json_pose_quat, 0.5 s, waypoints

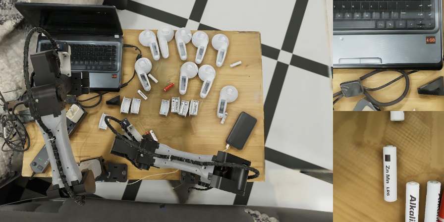R 96 56 82, 23 19 -95, 56 -83 -2, 17. L 277 248 306, 48 2 -88, -1 -100 -2, 93. Camera -17 -50 1263, 20 1 -98, 2 -100 0
{"right": {"position": [0.096, 0.056, 0.082], "rotation": [0.055, -0.946, -0.288, -0.140], "gripper": 0.017}, "left": {"position": [0.277, 0.248, 0.306], "rotation": [0.011, -0.969, 0.006, -0.247], "gripper": 0.093}}

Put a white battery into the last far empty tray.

{"right": {"position": [0.113, 0.070, 0.018], "rotation": [0.048, -0.941, -0.295, -0.158], "gripper": 0.018}}
